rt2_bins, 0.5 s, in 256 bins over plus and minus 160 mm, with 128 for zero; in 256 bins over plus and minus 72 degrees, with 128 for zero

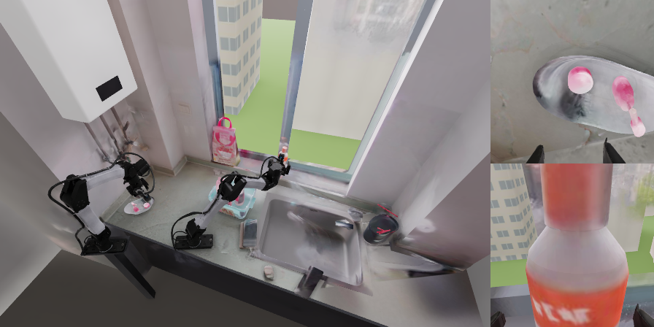R 438 -753 173, 92 -39 -6, -39 -92 -7, 91. L 256 81 125, 11 5 -99, -69 72 -4, 40. Camera -594 -474 1165, 72 -4 -70, -5 -100 0

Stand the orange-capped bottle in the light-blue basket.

0 132 126 129 128 128 128 1 128 128 128 128 128 128 146
